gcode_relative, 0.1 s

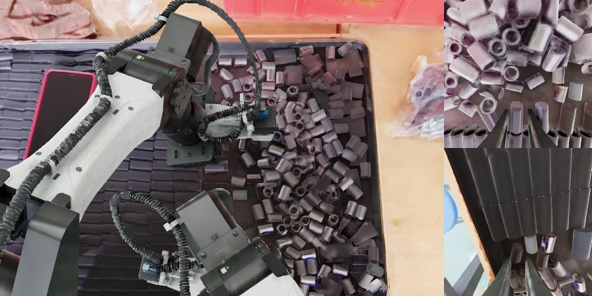R 178 -41 18, 3 13 -99, 99 -17 1, 19. L 377 -20 18, -1 -33 -94, -100 -1 1, 26. Camera 130 -68 787, 30 5 -95, 2 -100 -5

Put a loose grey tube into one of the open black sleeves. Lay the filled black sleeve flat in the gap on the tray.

T1 G91 G1 X0.0 Y0.0 Z0.0 A0.0 B0.0 C0.0 S15.5
T2 G91 G1 X-1.3 Y-1.1 Z-0.1 A-0.1 B0.2 C-0.4 S21.5
